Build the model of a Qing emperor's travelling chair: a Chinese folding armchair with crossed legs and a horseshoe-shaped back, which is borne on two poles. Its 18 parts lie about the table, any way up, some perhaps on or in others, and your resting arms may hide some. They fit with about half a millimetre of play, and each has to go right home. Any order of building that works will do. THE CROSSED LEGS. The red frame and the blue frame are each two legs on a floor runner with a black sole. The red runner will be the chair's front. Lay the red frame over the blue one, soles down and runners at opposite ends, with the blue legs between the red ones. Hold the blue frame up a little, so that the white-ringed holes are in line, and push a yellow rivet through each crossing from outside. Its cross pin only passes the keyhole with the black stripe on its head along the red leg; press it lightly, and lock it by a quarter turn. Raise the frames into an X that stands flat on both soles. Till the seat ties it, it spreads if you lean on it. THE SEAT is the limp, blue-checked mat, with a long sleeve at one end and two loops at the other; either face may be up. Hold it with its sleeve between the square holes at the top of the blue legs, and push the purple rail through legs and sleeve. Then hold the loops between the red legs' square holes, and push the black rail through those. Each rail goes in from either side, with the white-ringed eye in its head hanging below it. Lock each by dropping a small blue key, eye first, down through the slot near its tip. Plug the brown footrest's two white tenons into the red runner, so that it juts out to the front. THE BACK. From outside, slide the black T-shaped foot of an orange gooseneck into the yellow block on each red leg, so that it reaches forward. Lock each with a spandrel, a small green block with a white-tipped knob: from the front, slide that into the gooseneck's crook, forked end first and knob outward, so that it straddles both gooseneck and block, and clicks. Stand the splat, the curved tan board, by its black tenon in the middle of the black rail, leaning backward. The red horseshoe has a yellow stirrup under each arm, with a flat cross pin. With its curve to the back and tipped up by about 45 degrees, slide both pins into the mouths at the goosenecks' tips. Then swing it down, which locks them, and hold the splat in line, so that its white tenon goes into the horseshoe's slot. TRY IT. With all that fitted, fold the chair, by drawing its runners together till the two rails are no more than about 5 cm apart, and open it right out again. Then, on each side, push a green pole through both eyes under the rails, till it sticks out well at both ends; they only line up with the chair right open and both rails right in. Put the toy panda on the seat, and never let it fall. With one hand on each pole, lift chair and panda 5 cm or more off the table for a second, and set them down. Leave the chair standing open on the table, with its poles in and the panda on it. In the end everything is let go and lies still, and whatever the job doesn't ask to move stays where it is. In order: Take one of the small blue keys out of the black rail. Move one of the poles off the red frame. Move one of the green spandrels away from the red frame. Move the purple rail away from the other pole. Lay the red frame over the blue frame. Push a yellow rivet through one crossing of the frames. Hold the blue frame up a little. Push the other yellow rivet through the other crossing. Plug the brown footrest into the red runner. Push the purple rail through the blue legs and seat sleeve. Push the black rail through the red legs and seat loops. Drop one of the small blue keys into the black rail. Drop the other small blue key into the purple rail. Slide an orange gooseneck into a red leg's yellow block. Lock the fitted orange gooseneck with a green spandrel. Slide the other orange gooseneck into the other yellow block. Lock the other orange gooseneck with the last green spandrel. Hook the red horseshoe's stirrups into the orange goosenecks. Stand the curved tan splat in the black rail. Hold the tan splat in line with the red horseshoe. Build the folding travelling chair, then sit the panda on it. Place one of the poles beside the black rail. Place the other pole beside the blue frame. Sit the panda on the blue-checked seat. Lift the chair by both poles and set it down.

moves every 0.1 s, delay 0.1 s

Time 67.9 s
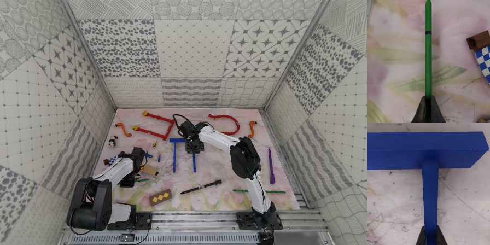C551 R515708363499599512600501500012 L419708319451587494486498599008

L500500497
hold
hold
hold
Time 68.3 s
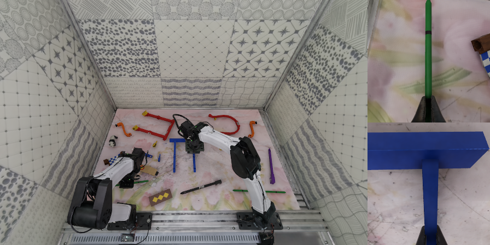C551 R515708363499599513600501500012 L418708318450586492486501599008

L501500502
L501500502
L501500502
L501500502
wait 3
R500505500 L501504502501500498492
R501509500 L501508502501500497492
R501512500 L502510502501500497492
R502513500 L502512500501500496492
R501512501 L503513499500501496492
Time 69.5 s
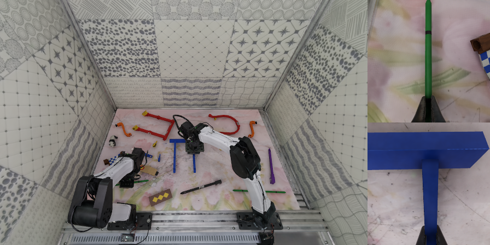C551 R515709363498599513600501500012 L418709318450586492485500599008

R500513501 L503513499500501496492
R500514500 L503513500500501496492
R500513500 L502512499500500497492
R500512499 L502509499
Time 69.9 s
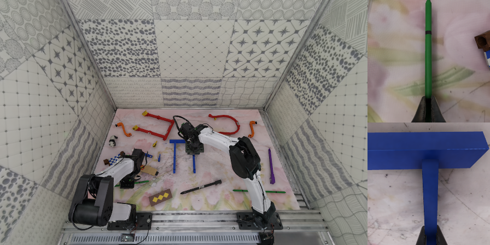C551 R515711363498599513600502500012 L418712318452587492486501599008

R500510499 L502507499
R501510499 L502505499
R502510498 L502505498
R502510498 L502505498
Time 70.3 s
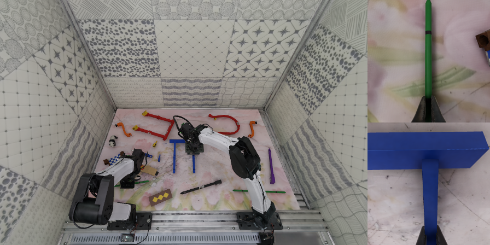C551 R515712364497599514600503500012 L418712319452587493486500599008

R502509498 L502505498
R502508499 L502504498
R501508499 L501502499
R501508499
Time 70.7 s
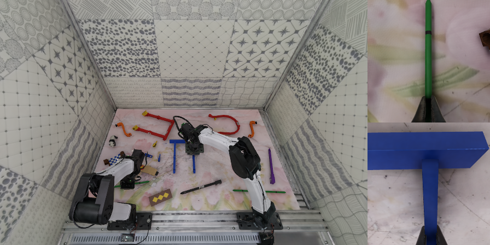C551 R515712363497599514600503500012 L419713318453588492485501599008

R501507498
R501504499
hold
hold
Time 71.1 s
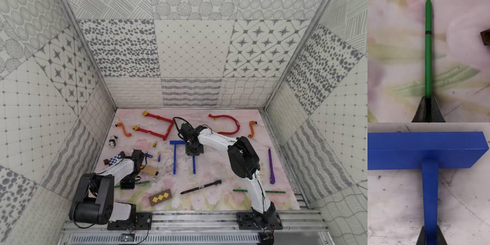C551 R515714363499599513600501500012 L419714318453588492486501599008

hold
R500500500501500500516 L500500500500500500516
R500499500501500500516 L500500500500500500516
R500500500500500499514 L500500500500500500513
R503500497
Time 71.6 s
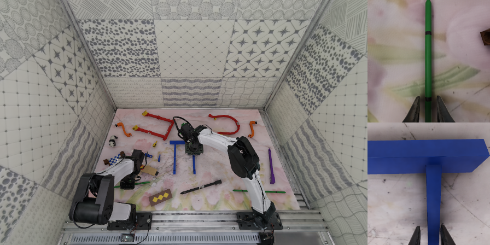C551 R515714364497599515600503500026 L419714318453588492486501599023

R504500496
R504500497
R503489496 L505490501
R501477496 L511480501
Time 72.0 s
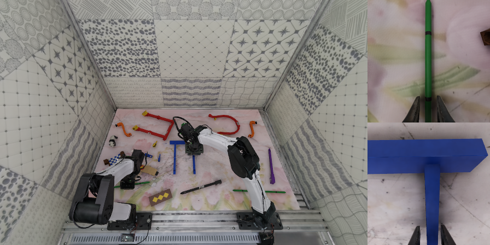C551 R515714364498599514600502500027 L419714318453588492486501599023

R500467496 L515471502
R501461495 L518465503
R516470489499502501500 L519474507501503500500
R530477484497503501500 L520485511500507499500
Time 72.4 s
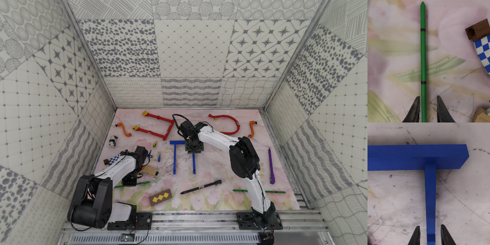C551 R515708364499599513600501500027 L423707321454589495488499599023

R541484481496504501500 L521493516501511499500
R530490488496503502500 L515496513500508499500
R529494488496502503500 L516497517501510499500
R529496486495501503500 L518497523503512499500
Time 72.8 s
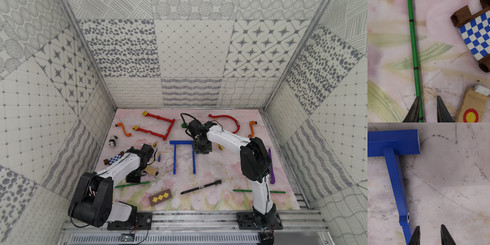C551 R526703360501599510600499496027 L428705324454589499496499600023

R536496480494501503500 L523497530504515498500
R523493487496500504500 L518497525504512499500
R524493488497501505506 L519496526505512499505
R526495486496501505506 L520496527505513499505
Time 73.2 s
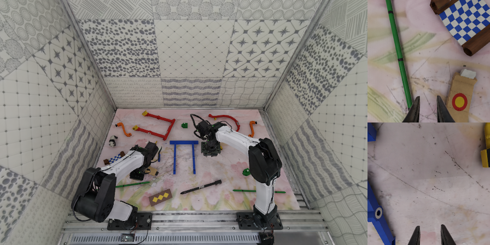C551 R537704356502600505600498493027 L433705329455589505507498600023

R535497480494501504500 L524496533505516499500
R524495487496500504500 L518496527505512500500
R525494487496500504500 L519496528505513500500
R528496484495500504500 L520496529506514501500
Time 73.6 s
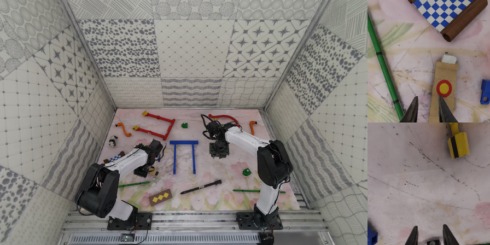C551 R549703353501600501599499489032 L439705336458590513520495598027

R536497479494501503500 L524495534506516501500
R526496484496501503500 L519495528506512501500
R525495484495500503505 L518494529507512502500
R528497482494500504500 L519494530507514503500
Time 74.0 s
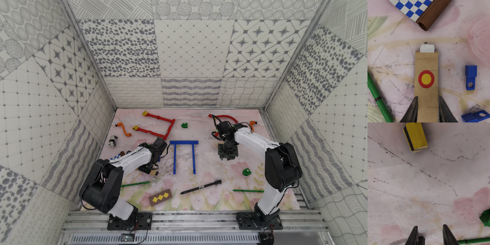C551 R559703349500600497599500486033 L444705342461590520532493594027

R536498477493500503500 L523494535508516503500
R528497481494500503500 L519493530507512503500
R525496481495499503500 L519493531508512503505
R527497481494499503500 L521493532508514503505
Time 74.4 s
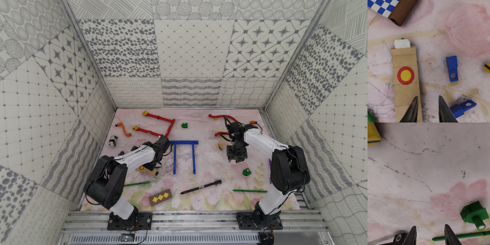C551 R570702346499600493599500483036 L450706349463589527544491589028

R535498476493500503500 L524493536509516503500
R526497481494500503500 L519493530508512503500
R525497480494499503500 L520492531509512503500
R527498479494499503500 L522492533509513504500
